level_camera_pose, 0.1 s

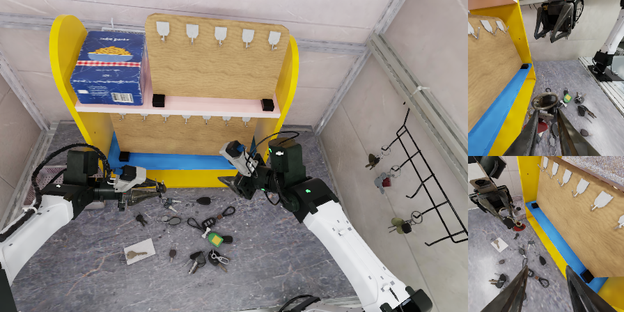R 61 570 357, -72 53 45, 46 -12 88, 55. L -127 636 325, 95 24 19, 17 10 -98, 26. Camera 861, 11 81 58, 99 -14 0
R515642339428553545546488588055 L468659331595524519517510402026

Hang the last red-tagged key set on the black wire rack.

R500637326410541516509481598056 L479648323600508501498537407016
